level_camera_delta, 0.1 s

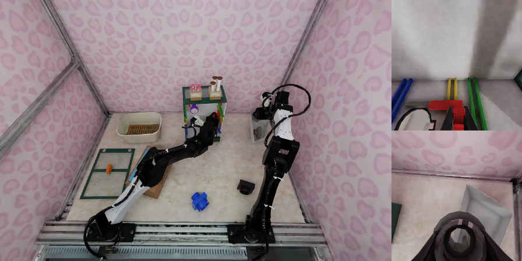R 375 721 733, -20 72 67, 98 12 15, 51. L 105 681 685, 24 1 97, 1 -100 0, 13. Camera 880, 0 77 64, 100 0 0

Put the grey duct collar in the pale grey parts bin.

R527493525511498478460 L500500500500500500487
